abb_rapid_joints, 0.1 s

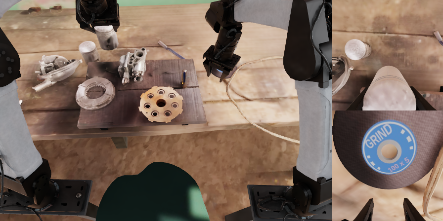R joints 21 131 104 -66 -3 52, 398 -152 22, -5 3 -100, -53 -85 0, 44. L joints -18 113 109 -68 -9 -25, 436 200 176, 35 6 -94, 15 -99 0, 58. Camera -85 6 559, 53 1 -85, 3 -100 0
T_ROB_R: MoveAbsJ [20.5,130.8,104.5,-66.1,-2.8,52.5], vmax, fine, tool0;
T_ROB_R: g_MoveTo 44.4;
T_ROB_L: MoveAbsJ [-17.9,113.0,109.0,-67.6,-9.1,-24.9], vmax, fine, tool0;
T_ROB_L: g_MoveTo 57.5;

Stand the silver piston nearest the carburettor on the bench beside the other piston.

T_ROB_R: MoveAbsJ [20.6,130.0,104.4,-66.7,-2.2,52.4], vmax, fine, tool0;
T_ROB_R: g_MoveTo 44.6;
T_ROB_L: MoveAbsJ [-15.4,119.7,118.3,-68.0,-3.5,-8.9], vmax, fine, tool0;
T_ROB_L: g_MoveTo 42.4;
